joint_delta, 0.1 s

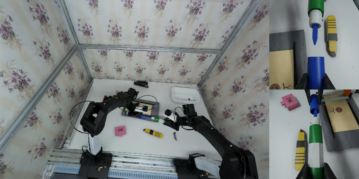R joints 11 71 42 -34 -42 -50, 238 -140 134, 21 72 -66, 96 -29 -1, 24. L joints -28 107 77 -47 39 72, 287 33 109, -15 -63 -76, -97 25 -2, 26. Camera -127 58 889, 65 4 -76, 7 -100 1

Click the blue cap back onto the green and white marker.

R503500499516503511490 L500498521469496481494
